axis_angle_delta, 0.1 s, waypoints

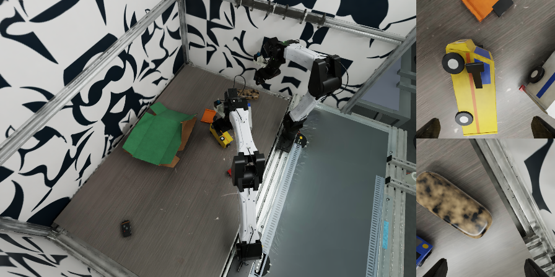R 231 -495 130, 23 -12 -97, -50 -87 -1, 74. L 289 -137 109, 19 -15 -97, -55 -84 2, 92. Camera 127 384 944, 22 -45 -87, -90 -44 0

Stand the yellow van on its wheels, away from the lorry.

right position: 0.0 0.0 0.0; rotation: -0.71 -0.07 0.70 0.6; gripper: 7.5
left position: 0.5 0.4 0.9; rotation: -0.21 -0.79 0.57 1.8; gripper: 9.2
